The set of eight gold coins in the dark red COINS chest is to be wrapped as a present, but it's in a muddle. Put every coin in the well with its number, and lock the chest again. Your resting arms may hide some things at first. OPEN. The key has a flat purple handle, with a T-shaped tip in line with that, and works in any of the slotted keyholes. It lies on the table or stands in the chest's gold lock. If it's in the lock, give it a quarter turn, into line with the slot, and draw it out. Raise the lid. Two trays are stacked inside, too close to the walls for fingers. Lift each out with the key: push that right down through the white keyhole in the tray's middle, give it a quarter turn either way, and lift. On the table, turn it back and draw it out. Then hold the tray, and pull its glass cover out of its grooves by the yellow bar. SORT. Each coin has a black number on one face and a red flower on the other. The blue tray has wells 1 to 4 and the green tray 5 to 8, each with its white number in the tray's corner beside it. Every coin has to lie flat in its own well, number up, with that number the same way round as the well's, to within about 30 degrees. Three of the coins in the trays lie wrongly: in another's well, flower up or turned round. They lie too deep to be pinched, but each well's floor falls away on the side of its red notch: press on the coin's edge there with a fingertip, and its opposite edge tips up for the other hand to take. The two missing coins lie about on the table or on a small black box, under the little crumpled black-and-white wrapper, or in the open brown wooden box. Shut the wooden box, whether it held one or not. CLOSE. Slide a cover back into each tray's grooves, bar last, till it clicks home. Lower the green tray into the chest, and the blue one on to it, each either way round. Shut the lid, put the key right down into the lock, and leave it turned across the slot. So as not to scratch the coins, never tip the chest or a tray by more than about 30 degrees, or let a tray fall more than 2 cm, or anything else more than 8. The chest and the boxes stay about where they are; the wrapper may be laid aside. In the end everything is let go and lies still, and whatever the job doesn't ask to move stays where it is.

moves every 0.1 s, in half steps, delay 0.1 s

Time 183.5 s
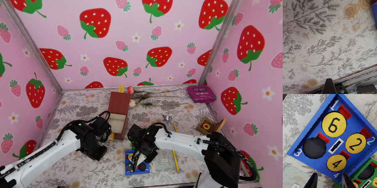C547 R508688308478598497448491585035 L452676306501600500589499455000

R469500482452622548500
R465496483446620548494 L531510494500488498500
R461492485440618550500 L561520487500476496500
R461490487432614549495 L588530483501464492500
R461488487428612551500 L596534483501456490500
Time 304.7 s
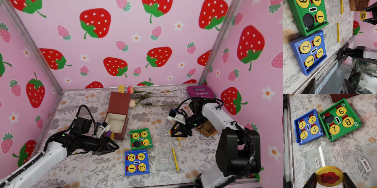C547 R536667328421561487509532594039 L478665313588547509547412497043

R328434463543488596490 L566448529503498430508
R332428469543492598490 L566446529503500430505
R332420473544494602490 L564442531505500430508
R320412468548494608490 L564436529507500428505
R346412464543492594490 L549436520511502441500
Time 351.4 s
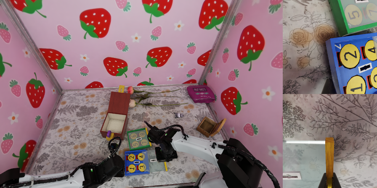C547 R535695309502600499599498510008 L481696304534579550594467488000

R494504498
R494504498
R496504498
R496504498
R498502498
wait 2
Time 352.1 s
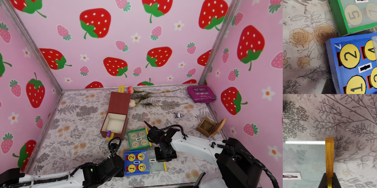C547 R534695309501600499599499510008 L481696304534579550594467488000

hold
hold
R502502498
R502502496
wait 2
R504500498
R504500498
R486502495 L502500500
R466504493500500502493 L504500500
R450504492 L504500500
R442504494 L504498502
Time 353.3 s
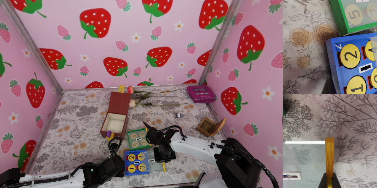C547 R531696309501600500599499510008 L481697304534580550594468488000

R440502495497500510514 L504496502
R440502493497502516500 L502496502
R438500493496502522508
R430498497496502526500
R422498498496502530506
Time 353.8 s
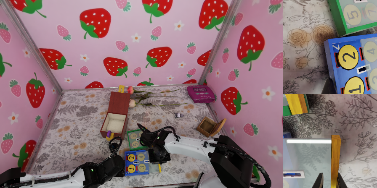C547 R525696307498600499600502509019 L481696304534579550594467488000

R420496500496500532507
R420496502498500532505
R421496504498498528500 L502500500
R431496505498498522500 L504500500
R447494508501500514500 L506500500
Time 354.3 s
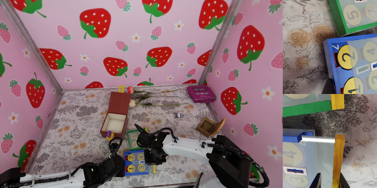C547 R516696305487599496599513509026 L481696304534580550594468488000

R455494509501500510500 L508500501
R457494509501502508500 L508500501
R459494509502502506500 L508500501
R465494509502502506500 L510498501
R473494510502500506500 L510496501
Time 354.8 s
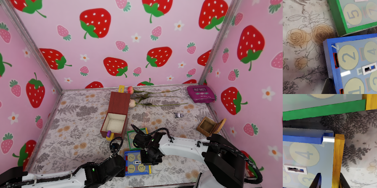C547 R512696305486599496598515509026 L481697304533580550594469488000

R477494510504500506500 L510496501
R477494510504500506500 L508496501
R477494510504500506500 L510496501
R477494512504500506500 L508496501
R477494510504500506500 L508496501
R479494510504500506500 L508494501
R479496510503500508500 L508494501
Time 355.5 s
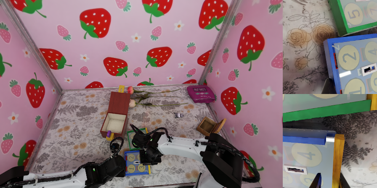C547 R512696305487599496599514509026 L481697304532580550594469488000

R481494511503500508500 L508494501
R481494509503500508500 L508494501
R483494509503500508500 L508494501
R483496509503500508500 L508494501
R483496509503500508500 L508494501
R483496509503500508500 L508494501
R485496509504500506500 L508496501
R496496504 L508496501
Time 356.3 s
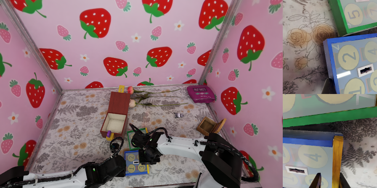C547 R510696305484599496598516509027 L481697304532580550594469489000

R496496504 L508496501
R496496504 L506496500
R496496504 L506496500
R496496504 L506496500
R496496504 L506496502
R496496504 L506496502
R496496502 L506496502
R498496502 L506496502
R498496502 L506496502
R496496500 L506496500
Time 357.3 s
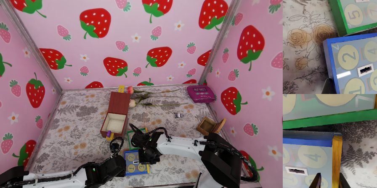C547 R510696306485599497598516509027 L481697305532580551594469489000

R496496500 L506496500
R498496500 L506496502
R498496500 L506496500
R498498498 L506496500
R504498498 L500498502
R510502499 L496500502
R514498499 L492494499
R518494499 L490490499
R518470499 L486468499
R516448495 L482450499
R517454491 L482460499
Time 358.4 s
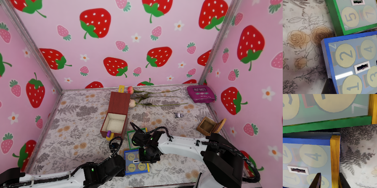C547 R508691308480598500598520508027 L484689305539576552592462487000

R519468489 L482478501
R544502479491498485500 L451532490492496523500
R575536466484498469500 L431562485489496533500
R581542464485498465500 L429564485489494533500
R583544466485500465500 L429564485489494535500
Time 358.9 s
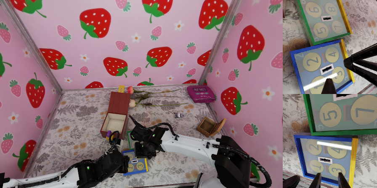C547 R502684310468595503594531510027 L489682306547571552587454483000

R581542466485500465500 L431562485489494533500
R571536467486500469500 L437552487492494529500
R556522476490500475500 L451538490492494523500
R541514483493502481500 L465524491495496518500
R531508488495502486500 L478514494497498512500
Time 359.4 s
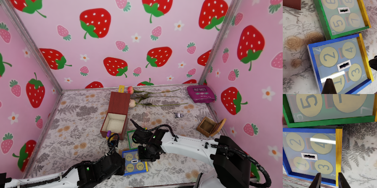C547 R509688307478598498597522510027 L482689304537578551592464486000

R521504492495502490500 L486508497497498508500
R512502495496502494500 L494504498
R506500496
hold
L504496500
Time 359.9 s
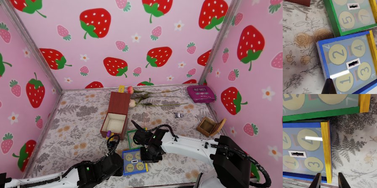C547 R512689305483599497598517510027 L480690304534580550594468487000

R496498502 L504496500
R496498502 L504496500
R496498502 L504496500
R496498502 L504496500
R496498502 L504496500
L504496502
L504496500
R506446504507508492500 L504466500498502500514
R515394507511518485500 L504434500496502502506
R564394525524532476500 L504406500489504507505
R622422529531542466500 L496404496481506517500
R678472532534550454500 L480422496472508526506
